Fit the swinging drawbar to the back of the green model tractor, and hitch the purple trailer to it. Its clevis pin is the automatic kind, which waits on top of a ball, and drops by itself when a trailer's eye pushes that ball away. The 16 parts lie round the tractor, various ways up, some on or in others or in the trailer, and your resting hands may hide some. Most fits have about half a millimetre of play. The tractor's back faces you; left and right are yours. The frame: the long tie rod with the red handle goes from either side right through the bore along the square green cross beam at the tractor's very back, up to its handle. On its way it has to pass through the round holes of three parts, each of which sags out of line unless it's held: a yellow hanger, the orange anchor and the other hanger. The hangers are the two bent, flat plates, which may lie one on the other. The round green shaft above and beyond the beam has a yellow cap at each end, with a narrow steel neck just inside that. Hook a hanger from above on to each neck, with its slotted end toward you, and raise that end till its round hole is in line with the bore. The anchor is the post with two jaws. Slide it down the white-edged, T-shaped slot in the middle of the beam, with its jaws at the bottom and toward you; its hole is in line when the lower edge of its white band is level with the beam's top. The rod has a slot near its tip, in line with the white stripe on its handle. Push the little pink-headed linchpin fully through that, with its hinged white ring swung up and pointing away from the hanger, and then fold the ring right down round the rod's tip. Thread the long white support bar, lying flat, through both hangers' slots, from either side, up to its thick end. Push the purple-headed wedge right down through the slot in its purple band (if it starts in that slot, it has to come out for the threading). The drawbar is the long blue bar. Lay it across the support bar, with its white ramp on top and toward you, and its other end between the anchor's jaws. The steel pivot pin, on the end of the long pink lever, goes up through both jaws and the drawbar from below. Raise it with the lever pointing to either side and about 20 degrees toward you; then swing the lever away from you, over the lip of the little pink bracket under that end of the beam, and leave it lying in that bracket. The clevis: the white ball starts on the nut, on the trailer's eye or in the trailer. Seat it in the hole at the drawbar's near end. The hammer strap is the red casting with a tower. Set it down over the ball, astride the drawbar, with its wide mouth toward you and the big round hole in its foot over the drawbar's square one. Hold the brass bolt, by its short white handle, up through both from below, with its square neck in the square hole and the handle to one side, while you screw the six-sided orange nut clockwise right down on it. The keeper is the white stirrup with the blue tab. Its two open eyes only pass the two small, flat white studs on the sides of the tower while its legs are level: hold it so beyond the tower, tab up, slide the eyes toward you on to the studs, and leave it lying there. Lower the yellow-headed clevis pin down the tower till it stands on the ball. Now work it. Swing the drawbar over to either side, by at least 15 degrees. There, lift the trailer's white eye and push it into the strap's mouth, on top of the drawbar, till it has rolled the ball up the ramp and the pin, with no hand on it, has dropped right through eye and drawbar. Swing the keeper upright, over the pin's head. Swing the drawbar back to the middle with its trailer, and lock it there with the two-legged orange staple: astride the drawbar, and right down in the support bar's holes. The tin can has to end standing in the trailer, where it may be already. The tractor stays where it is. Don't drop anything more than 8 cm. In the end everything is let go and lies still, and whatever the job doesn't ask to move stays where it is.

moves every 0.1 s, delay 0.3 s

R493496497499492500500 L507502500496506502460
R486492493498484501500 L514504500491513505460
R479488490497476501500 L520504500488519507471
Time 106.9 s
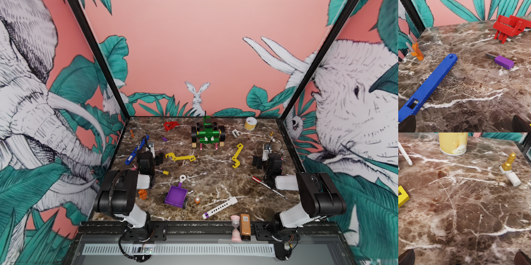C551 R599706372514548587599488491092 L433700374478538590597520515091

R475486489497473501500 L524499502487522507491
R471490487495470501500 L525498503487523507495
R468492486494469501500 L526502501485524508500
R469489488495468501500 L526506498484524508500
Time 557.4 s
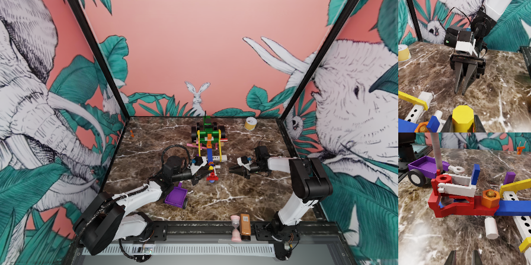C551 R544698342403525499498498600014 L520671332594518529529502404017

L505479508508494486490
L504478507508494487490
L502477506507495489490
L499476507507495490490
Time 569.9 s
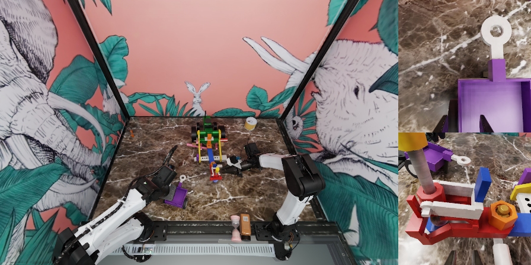C551 R535701343407537490489498599014 L467700317511593535596499473029

hold
hold
hold
hold
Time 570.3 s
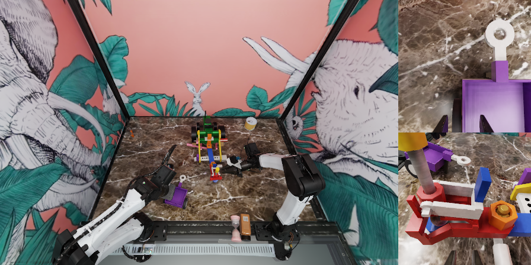C551 R535701343407537490489498599014 L466699317510593536597500475029

R495502500 L501510503
R490504499 L502521506501500501500
R486505499 L503528508
R486507498498503499500 L502533507
R488509497497507499500 L503522507
R490509497497509498500 L503512506
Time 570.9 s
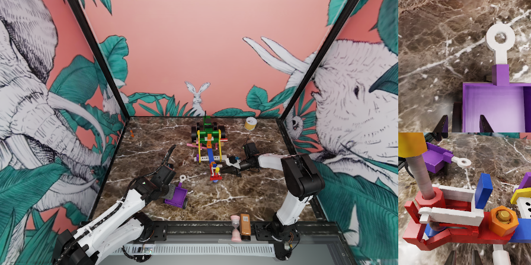C551 R532701343407536490488496599014 L467700318510592537597500475029

R488504499499511499500 L503505505
R486498503501512499500 L501506502
R484497503501514500500 L500507500
R483497504501515500500 L499506499
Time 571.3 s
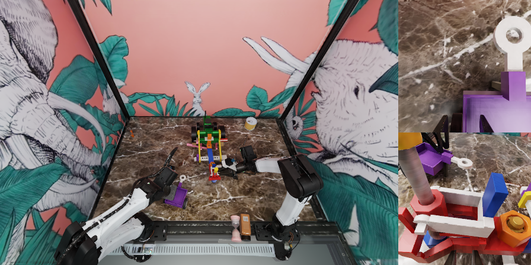C551 R528703341407536492491499600014 L467706319509593537597500476029

R482497505500517501500 L499504499
R482495507501518501500 L500502499
R483494509501518501500 L500502499
R486493510502517501500
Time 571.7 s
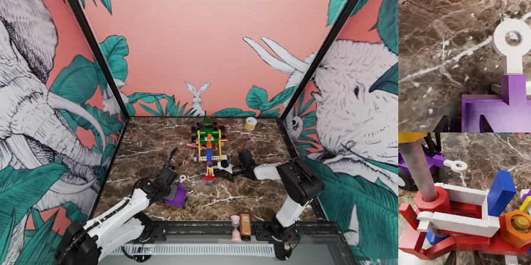C551 R523704339407537501500499600014 L467707320509592538597500475029

R489493511502515502500
R495493510502512502500
R496494510502511502500
R496495508502511502500
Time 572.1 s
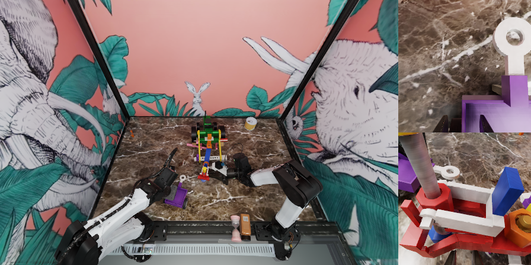C551 R517704339408539511512499599014 L467707320509592537597501475029

R494496506502511501500
R494496507503511501500
R496496507502509502500
R499496506502507502500
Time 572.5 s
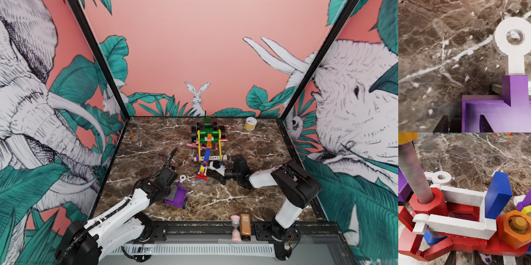C551 R514704340409538518519499598014 L467707320509592537597501475029

R502497506502506502500
R503498505502505501500
R503498504502504501500
R503499504502504501500
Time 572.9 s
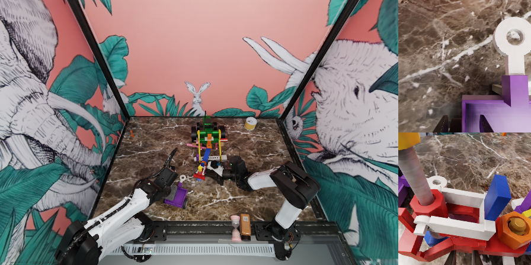C551 R512703341410538523524499597014 L467707320509592537597501475029

R502499503502503501500
R501499502
hold
hold
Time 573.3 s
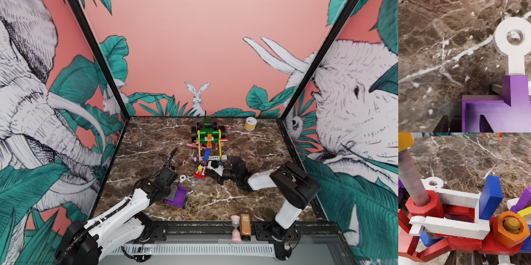C551 R513703342411537526527498596014 L467707320509592537597501475029

hold
R501502499
R500502499
hold
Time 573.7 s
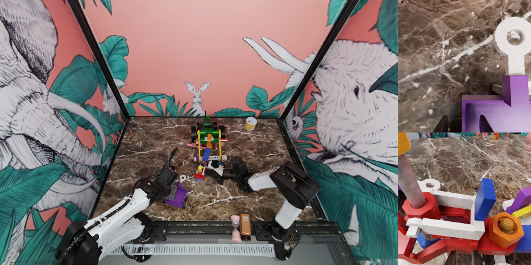C551 R513702342411536528528497596014 L467707320509592537597501475029

hold
hold
L499500500500500500472
L499500500500500500472
L500500499500500500490
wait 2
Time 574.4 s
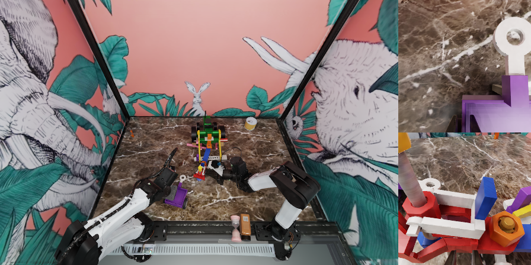C551 R513703342411537528528497596014 L467707320509592537597501475007

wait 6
R508496498 L504497494501501500498
R516493496 L509494487502502499498
R528485499500501500491 L516493482503502498498
R536475505501501501491 L519493482504500497498
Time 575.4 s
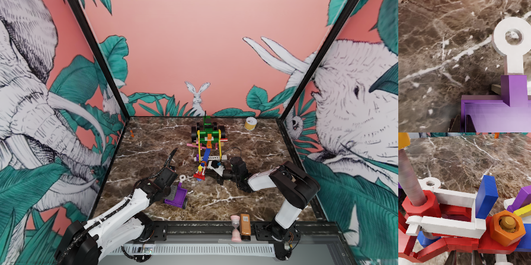C551 R513703342411537527528497596014 L467707319509592538597501475003

R531475507 L516495489504497497498
R531479505 L517496493504495497498
R529485502498498499505 L518496496505495497498
R528484502498498499505 L520495498505495497498
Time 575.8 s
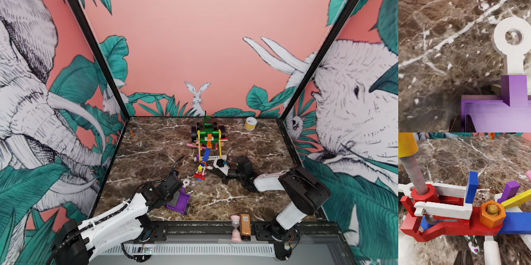C551 R520698343411536530531497595001 L472707313511592539595502468003

R519485502 L516494502505495496498
R508488499 L518493504504496495498
R502492499 L521493503504497496498
R502492500 L524494501504499496498
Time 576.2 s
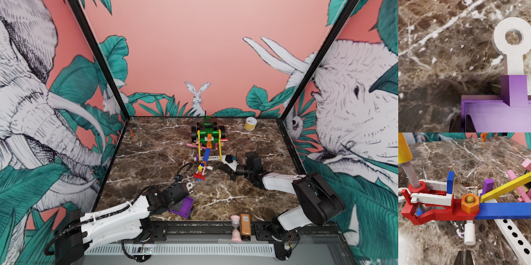C551 R529694345412536530532498595001 L476707310511590541595503468003

R502490502 L523494502504499496498
R502489503 L517494503503498496498
R501490504 L514496505502498497498
R501492503 L513497506502499497498
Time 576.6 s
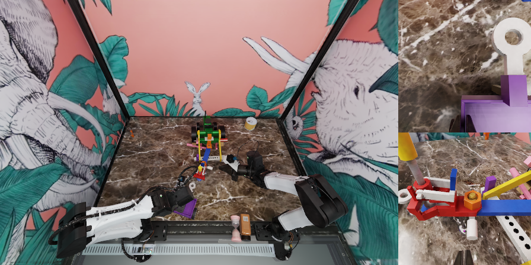C551 R530694344412537528530500595001 L480707309511589544595503470003

R500497501 L515497508503500497498
L515498508503501497498
L514498507502501498498
L512498505
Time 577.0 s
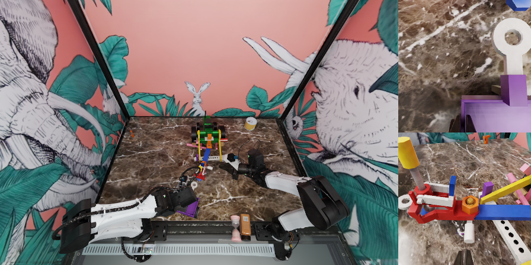C551 R530691345411536528530498596001 L483706310511588546596502472003

L509498503
L507498502
L506498502
L506498502
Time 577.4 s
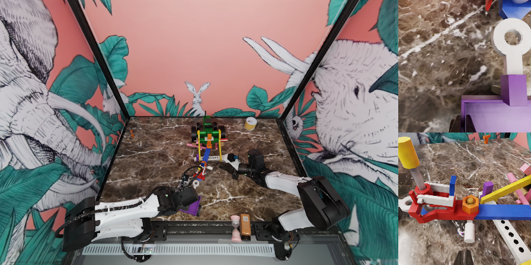C551 R530691345411536528529498596001 L485706312513587548596501473003

L506498501
L506498501
L504498501
L503498501
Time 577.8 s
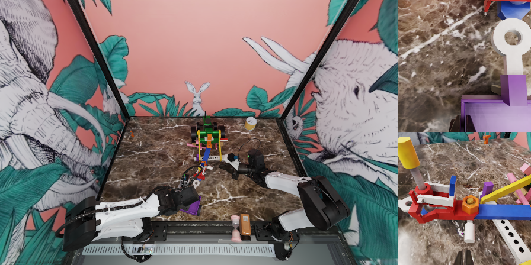C551 R530691345411536528529498596001 L485706312513587548596501473003

L502499500
L502499500
L502499500
L502499500
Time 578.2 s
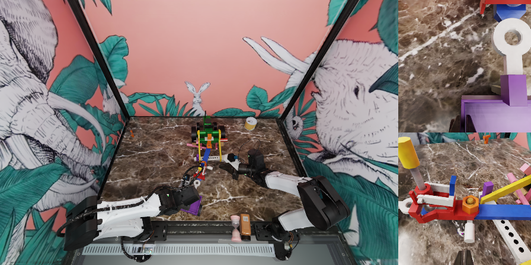C551 R530691345411536528529498596001 L486706312513587548596502472003

L502499499
hold
hold
hold
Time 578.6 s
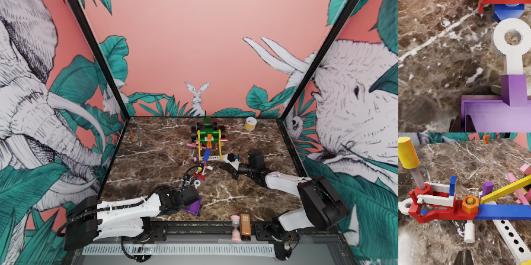C551 R530691345411536528529498596001 L486706312513587548596502471003

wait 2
L502499505501499499498
L504499509
L505499512502499499498
L506499514
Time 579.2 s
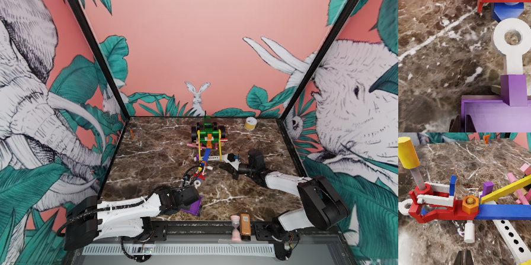C551 R530691345411536528529498596001 L486706312513587547596501471003

L505499513
L505499512
L504499511
L504499512
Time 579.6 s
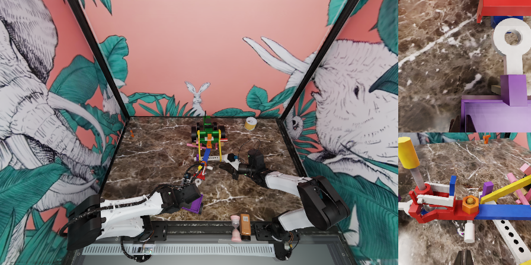C551 R530691345411536528529498596001 L488706314513587548596501472003

L504499512
L504499512
L504499509
L504499509
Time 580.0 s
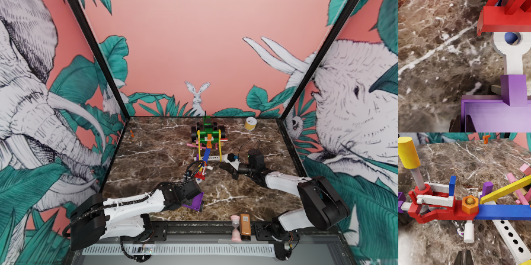C551 R530691345411536528530498595001 L488706317513587548596501472003

L504499509
L503499508
L502499506
L502499504
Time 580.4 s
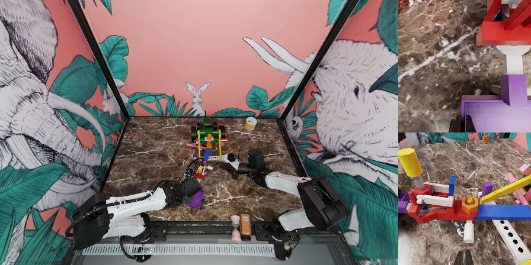C551 R530691345411536528530498595001 L489706320513587548596501472003

L501499504
L501499504
L501499503
L501499503
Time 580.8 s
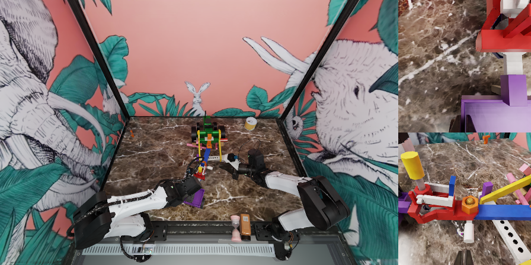C551 R530691345411536528530498595001 L490706320513587548596501471003

L501500502
hold
hold
hold
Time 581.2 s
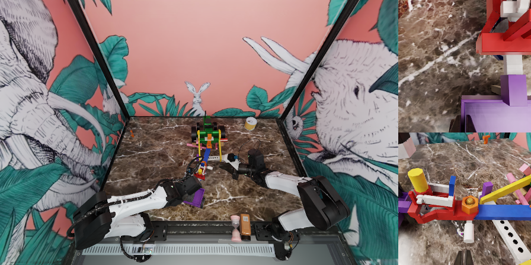C551 R530691345411536528530498595001 L490706321513586548596501471003

hold
R487496504
R473492508
R461489511
R457495513
R459502514496502499500
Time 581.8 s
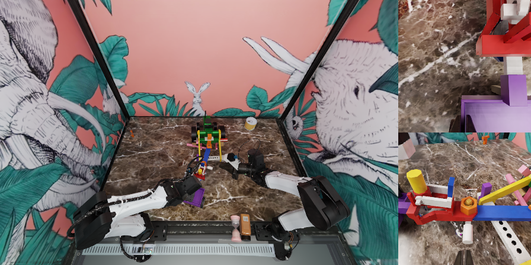C551 R529690346411536529530497595001 L490706321514586549596501471003

R467507513496503499500
R472511509496503499500
R476513505497503500500
R482507498497502500500
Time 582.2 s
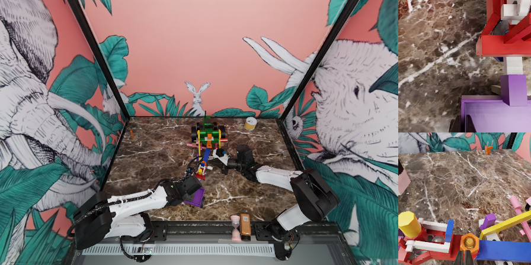C551 R515686349410535527527495596001 L490706321514586549596501471003

R488499493
R493490491
R495484490
R495482486
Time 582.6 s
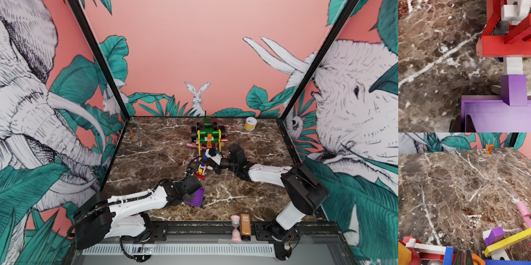C551 R508688350411536528528496596001 L490706321514586549596501471003

R495484485
R495488483497501499500
R495491481496501499500
R495494480496501498500
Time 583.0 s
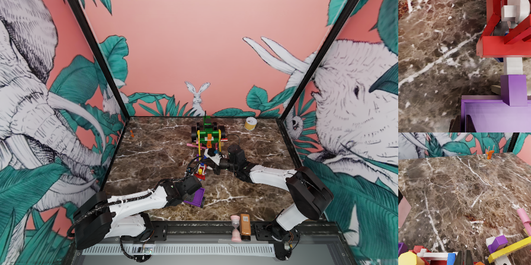C551 R507683347411534529529495596001 L490706321514586549596501471003

R495497479496501498500
R496503478496501498500
R497506478496501498500
R500511483495502497500
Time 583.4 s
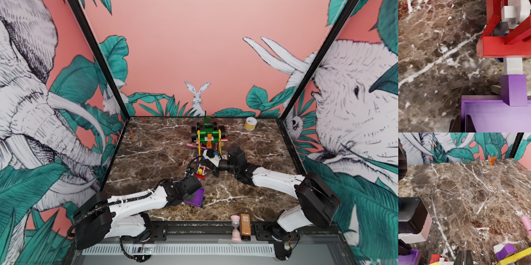C551 R504677342410533529529495596001 L490706321514586549596501471003

R501514484495502497500
R501515485495502497500
R501516484495501497500
R501513487496501498500
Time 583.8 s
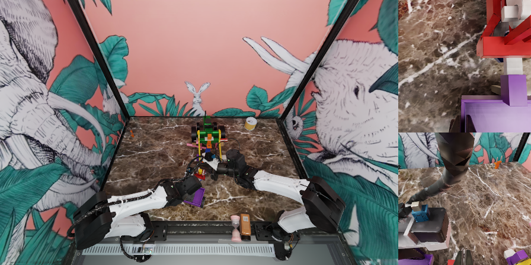C551 R502675337410532528528495596001 L490706321514586549596501471003

R501512489497501498500
R501512489497501498500
R500511488
R500511488
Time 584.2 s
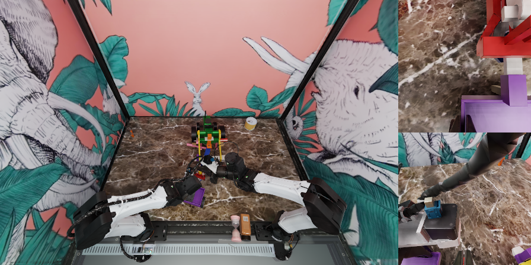C551 R501677334410534528528496596001 L490706321514586549596501471003

R501509489
R501508492
R502506495
R502505496
